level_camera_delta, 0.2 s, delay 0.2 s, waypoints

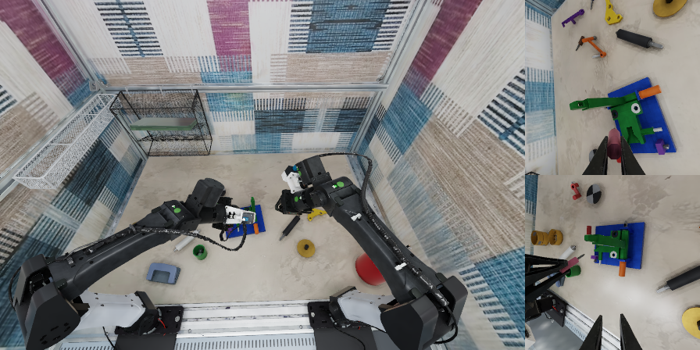R 50 568 321, -56 79 25, 83 52 21, 15. L -85 612 326, 55 73 41, -12 55 -82, 11. Camera 794, -1 78 62, 100 1 0

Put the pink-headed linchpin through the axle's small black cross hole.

R502490514534485496501 L476526529469498502489
